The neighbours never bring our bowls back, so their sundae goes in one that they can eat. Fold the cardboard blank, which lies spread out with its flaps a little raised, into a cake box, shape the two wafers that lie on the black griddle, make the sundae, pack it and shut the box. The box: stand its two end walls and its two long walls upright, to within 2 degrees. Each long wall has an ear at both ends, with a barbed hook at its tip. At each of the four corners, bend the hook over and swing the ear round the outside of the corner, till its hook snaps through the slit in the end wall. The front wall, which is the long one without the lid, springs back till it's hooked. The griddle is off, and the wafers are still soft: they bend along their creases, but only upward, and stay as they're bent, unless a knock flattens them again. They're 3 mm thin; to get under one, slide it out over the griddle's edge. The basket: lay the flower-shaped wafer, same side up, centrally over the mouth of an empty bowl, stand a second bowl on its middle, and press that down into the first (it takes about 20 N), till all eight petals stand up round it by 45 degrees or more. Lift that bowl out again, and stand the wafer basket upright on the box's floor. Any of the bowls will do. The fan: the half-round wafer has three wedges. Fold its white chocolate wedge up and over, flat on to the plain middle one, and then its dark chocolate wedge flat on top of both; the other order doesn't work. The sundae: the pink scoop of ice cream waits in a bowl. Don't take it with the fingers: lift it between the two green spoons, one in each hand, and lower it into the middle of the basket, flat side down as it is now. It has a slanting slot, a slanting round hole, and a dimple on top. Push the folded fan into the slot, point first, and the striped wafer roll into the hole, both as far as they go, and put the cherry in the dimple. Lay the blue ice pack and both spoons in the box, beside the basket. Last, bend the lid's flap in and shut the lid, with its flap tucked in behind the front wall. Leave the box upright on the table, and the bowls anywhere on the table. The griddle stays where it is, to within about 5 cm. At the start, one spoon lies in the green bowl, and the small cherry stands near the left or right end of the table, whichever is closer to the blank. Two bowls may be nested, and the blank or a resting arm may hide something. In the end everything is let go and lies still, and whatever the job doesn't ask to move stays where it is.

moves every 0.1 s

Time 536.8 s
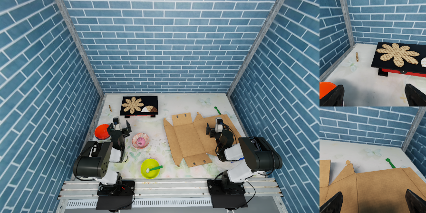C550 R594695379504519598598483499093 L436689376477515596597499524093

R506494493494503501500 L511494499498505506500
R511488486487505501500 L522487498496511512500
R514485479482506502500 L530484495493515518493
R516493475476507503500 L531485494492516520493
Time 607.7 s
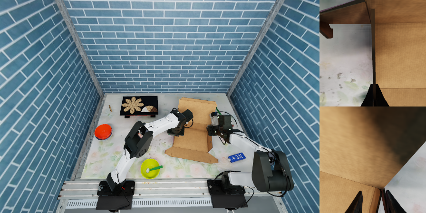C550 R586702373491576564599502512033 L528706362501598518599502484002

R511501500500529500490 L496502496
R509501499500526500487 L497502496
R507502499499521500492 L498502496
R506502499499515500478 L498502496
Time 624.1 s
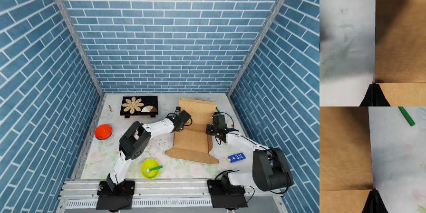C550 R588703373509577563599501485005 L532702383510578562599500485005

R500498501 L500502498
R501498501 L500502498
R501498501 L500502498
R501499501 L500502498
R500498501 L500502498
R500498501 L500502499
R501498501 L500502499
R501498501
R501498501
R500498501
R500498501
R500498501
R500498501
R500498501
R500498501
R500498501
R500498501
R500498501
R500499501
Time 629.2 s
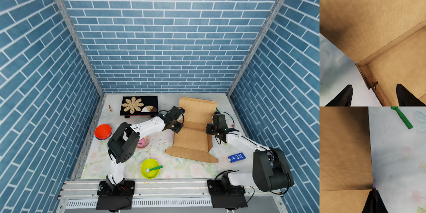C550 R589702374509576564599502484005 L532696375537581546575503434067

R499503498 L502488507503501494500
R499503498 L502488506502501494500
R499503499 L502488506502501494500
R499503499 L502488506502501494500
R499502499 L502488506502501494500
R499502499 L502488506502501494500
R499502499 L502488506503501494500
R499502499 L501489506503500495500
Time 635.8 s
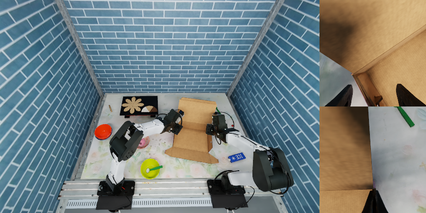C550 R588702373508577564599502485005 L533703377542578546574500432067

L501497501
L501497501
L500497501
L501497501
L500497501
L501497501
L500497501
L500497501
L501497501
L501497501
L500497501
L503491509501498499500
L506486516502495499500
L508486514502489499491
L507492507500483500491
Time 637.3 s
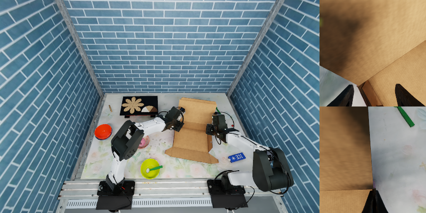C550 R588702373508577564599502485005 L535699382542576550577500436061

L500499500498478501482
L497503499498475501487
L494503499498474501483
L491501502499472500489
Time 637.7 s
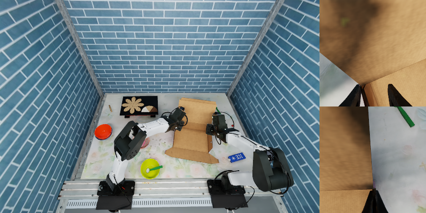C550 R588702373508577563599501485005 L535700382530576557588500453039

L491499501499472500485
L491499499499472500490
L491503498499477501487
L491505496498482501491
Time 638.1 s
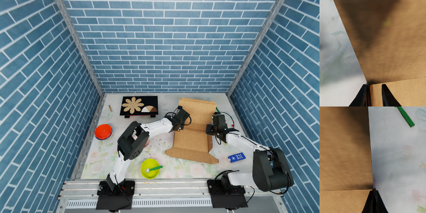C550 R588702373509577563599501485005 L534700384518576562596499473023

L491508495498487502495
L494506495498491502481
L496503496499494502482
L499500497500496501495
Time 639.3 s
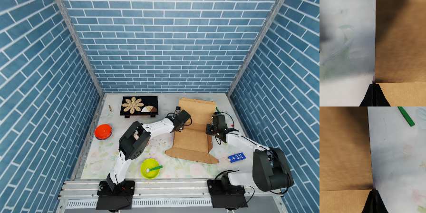C550 R588702373508577563599501485005 L532701383510577562599500484005

L501501497
L501501497
L501501497
L501501497
L501501497
L501501497
L501501497
L501501498
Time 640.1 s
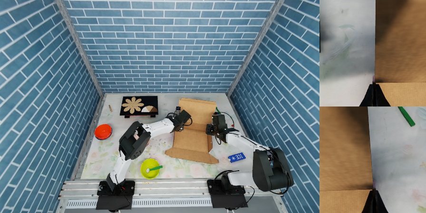C550 R588702373508577563599501485005 L531701383510578562599500485005

L501501498
hold
L501501498
L501501498
L501501498
L501501499
hold
hold
L501501499
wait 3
L502500498500501500522
L502499498499502500521
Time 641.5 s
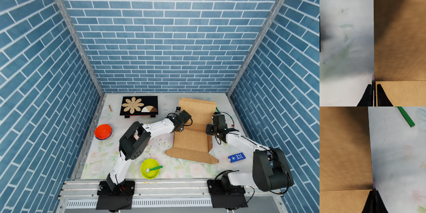C550 R588702373508577563599501485005 L532701383509578562599500485009

L502497499500502500540
R501503497 L498495504500500499526
R501504496 L496494507501499499514
R500504496497499499496 L496494508
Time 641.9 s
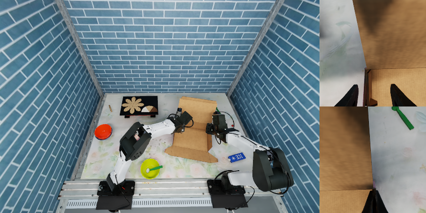C550 R588701374508575565599503484005 L533702380510579561598501483050

R500504496497499499496 L496478506502499497500
R500504496497499499496 L496461505503498496500
R500504496497499499496 L494447500503498496500
R500504496497499499496 L493436495503498496500
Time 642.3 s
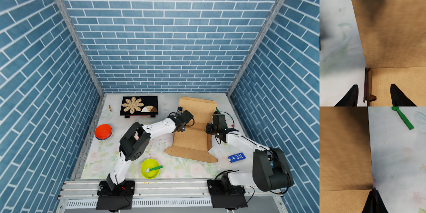C550 R588701374508575565599503484005 L533698380509579560598502482050

R500504496497499499496 L489446495503505496500
R501504496497499499496 L486461498502512497500
R501504496497499499496 L486476500502518498508
R500504496497499499496 L489486501502522499508
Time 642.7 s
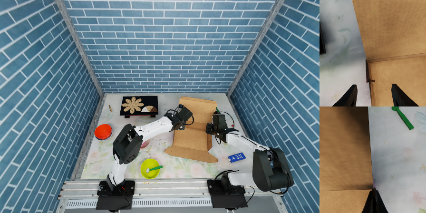C550 R588701374508575565599503484005 L533689376516579559596501473053

R500504496497499499496 L493485505503524498508
R500504496497499499496 L498479506504525496500
R501504496 L501474506506526494506
R500504496497499499496 L501474505506527493500
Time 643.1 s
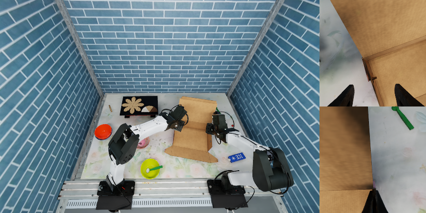C550 R588701374508575565599503484005 L531690374528582550586501449063

R500504496497499499496 L500483506506524494505
R500504495497499499496 L500490507505520495500
R501504495497499499496 L500492507505514495500
R501504495 L502492508505509495500
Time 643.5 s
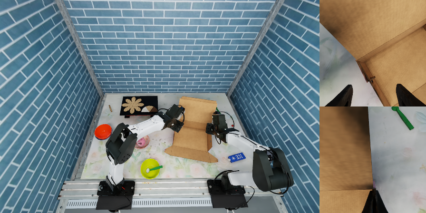C550 R588701374508575565599503484005 L532692373537582544576501435067

R501504495497499499496 L502493510505505495500
R500504495497499499496 L501494512505502495500
R500504495497499499496 L500498512504501495500
R500504496497499499496 L499502512504500496500
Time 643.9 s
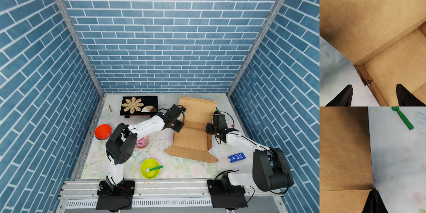C550 R588701374508575565599503484005 L533691374540580545574500432067

R500504496 L499505512503500497500
R500504496 L498504511503500497500
R501504496 L498502511503500497500
R501504496 L497498510503500497500
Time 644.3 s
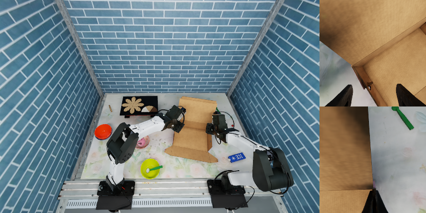C550 R588701374508575565599503484005 L534693374541580545574501432067

R500504496 L497497510503500497500
R500504496 L496497510503500497500
R500504496 L496497509502499497500
R501504496 L496497509502499497500
R501504496 L496498509502499498500
R501504496 L496498509502499498500
R500504496 L496498509502499498500
R500504496 L496497509502499497500
R500503496 L496497509502499497500
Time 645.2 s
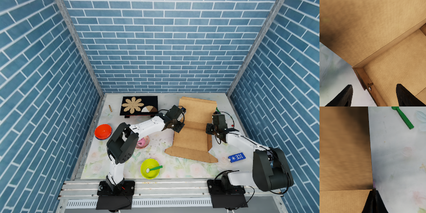C550 R588702374509576565599502484005 L534693375541579545573501432067

R500503497 L496497509502499498500
R500503497 L496498508
R500503497 L496498508
R500503497 L496498508
R500503497 L496498508
R500502498 L496498508
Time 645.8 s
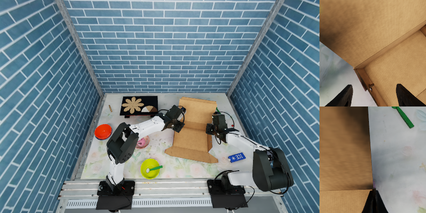C550 R588702374509576564599502484005 L534693375541579545574501432067

R500502498 L496498508
L496498507
L498499504
hold
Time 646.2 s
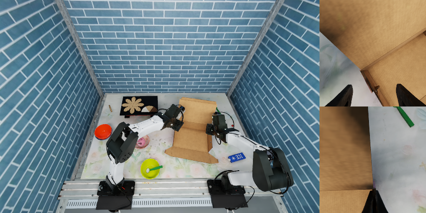C550 R589702373509577564599502484005 L533692377541578547575501433067

hold
hold
hold
hold
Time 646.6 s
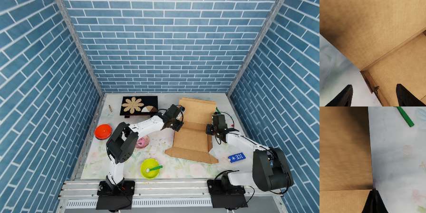C550 R589702373509577563599501485005 L533693377542578547574501433067

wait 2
L500507500500501499500
L500514501500502499500
L499514501
L500513503
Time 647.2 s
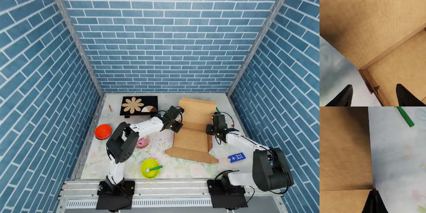C550 R589702373509577563599501485005 L533696376543578546573500432067

L502512504
L502513503
L501512503
L501511503
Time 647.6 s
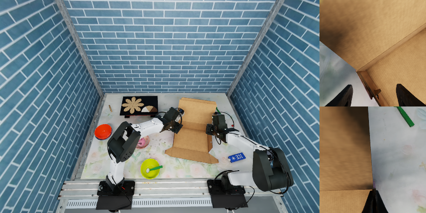C550 R589702373509577563599501485005 L533699377543578546573500431067

L501510503
L500511503
L500512503
L500510503
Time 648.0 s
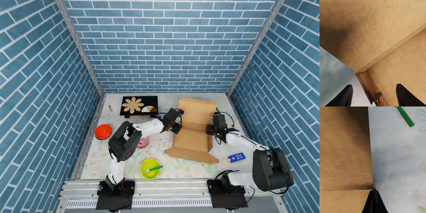C550 R589702373509577563599501485005 L533701377544577546573500431067

L500506503
L500504502
L499503502
L499504501
L499504501
L499504501
L499504501
L499504501
L499504501
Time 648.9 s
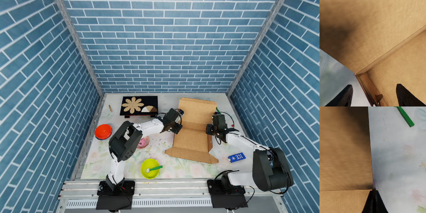C550 R589702373509577563599501485005 L533702378544577546573500431067

L499504500
L500503500
hold
hold
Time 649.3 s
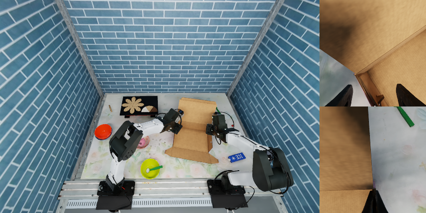C550 R589702373509577563599501485005 L533703378543578546573500431067

hold
L506494505501497500500
L512488510502495500500
L512487511502488499491
L509487509501482499491
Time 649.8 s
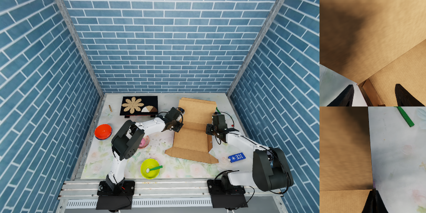C550 R589702373509577563599501485005 L535701381542577549576500435061

L502491503500478500482
L498495502499475500487
L493497504499473500483
L492496504500472500489
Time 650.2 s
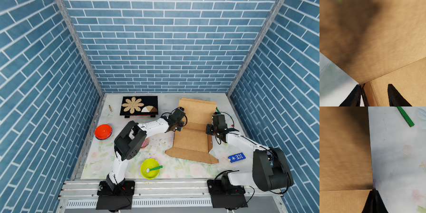C550 R589702373509577563599501485005 L535701382531577556588499453039

L492495503500471500485
L492494501500471500490
L491497500500476501487
L491499498499482501492
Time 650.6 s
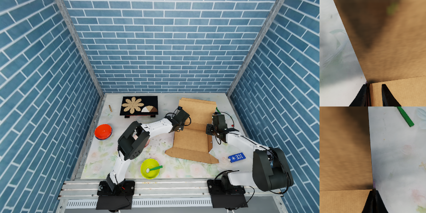C550 R589702373509577563599501485005 L534701383517577561597499474021

L491502497499487502495
L494501497499491502481
L496498498500494502481
L499495498501496501495
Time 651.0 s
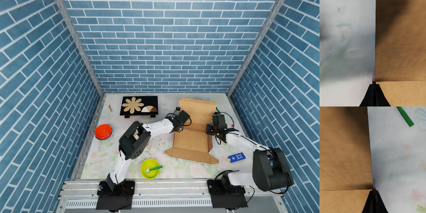C550 R589703373509577563599501485005 L532703383512578561598498483005

L500494497
L500495497
L500495498
L500495497
L500495497
L500495497
L500495497
L500495497
L500495498
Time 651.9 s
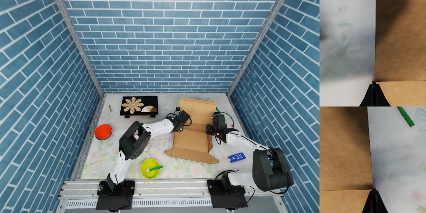C550 R588702373509577563599501485005 L532703383511578562599499484005

L501495498
L501496499
L501496499
L502497499
L502497499
L502497499
L502497499
L501497499
L501497499
L502497499
L502497499
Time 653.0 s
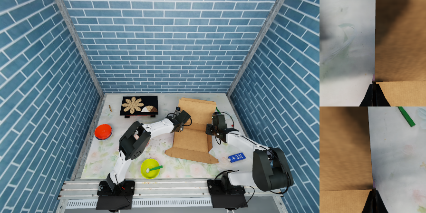C550 R588702373508577563599502485005 L531702383510578562599500484005

L502498499
L502498499
L502498499
L502498499
L502498499
L502498499
L502498499
L502498499
L502497499500501500521
L503495499500501499521
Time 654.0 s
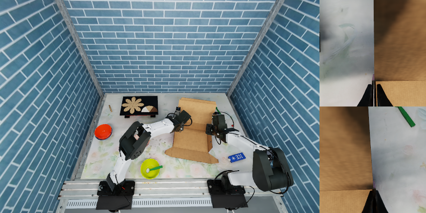C550 R588702373508577564599502485005 L532702382510578562599501484016

L503493500501501499540
L500493502501500499526
L497495504500499499514
L496495504
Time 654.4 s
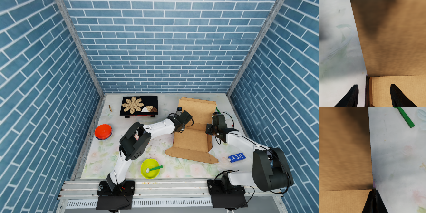C550 R588702373509577564599501485005 L533701382511578562598500483049

L496480502501499498500
L495465500
L494451495502499497500
L493440490502499497500
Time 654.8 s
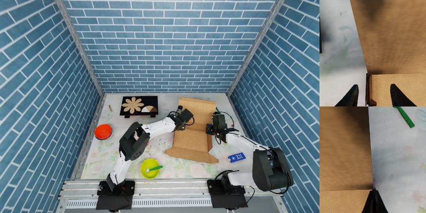C550 R588702373509577564599501485005 L534695381511578561598501482049

L489452490502505497500
L486470494501512498500
L486487497500518500508
L490497498499522501508
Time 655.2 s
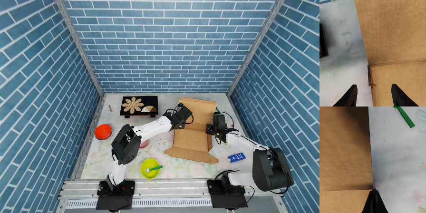C550 R588702373509577564599501485005 L532686377517577561596500473053

L495495501500524500508
L499490501502526498500
L501485500503528496507
L502483500504528495505
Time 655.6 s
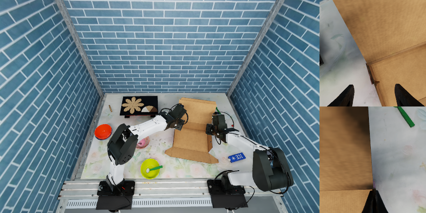C550 R588702373509577563599501485005 L531688376529580552586502449063

L502491502503524495505
L503499502503520496500
L502503502502515496500
L502504503502510496500
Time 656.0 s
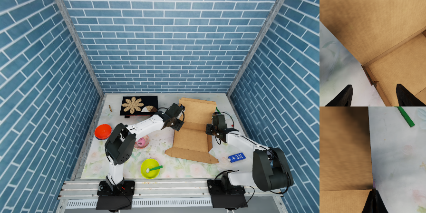C550 R588702373509577563599501485005 L532689375538580547576501435067

L502503505502506496500
L501504507502503496500
L501507507502501497500
L500510507
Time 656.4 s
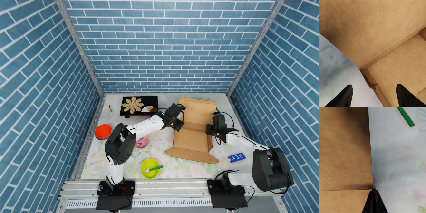C550 R588702373509577563599501485005 L533689375541578547574501433067

L500513507
L499514507
L498513506
L497511505
